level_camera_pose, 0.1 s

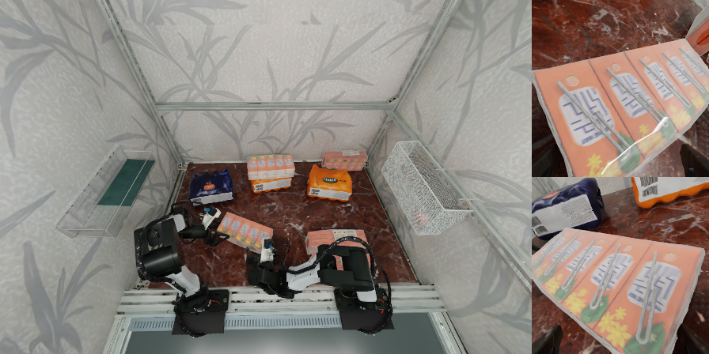R -37 843 302, -33 36 88, 93 30 22, 92. L -198 831 377, 80 53 29, 52 -38 -76, 93. Camera 901, -1 77 64, 100 1 0
R491711326467536588593530522092 L450708344580553529552462424093

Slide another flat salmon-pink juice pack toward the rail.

R491705327467533589590540519091 L458704343587544522543453423093
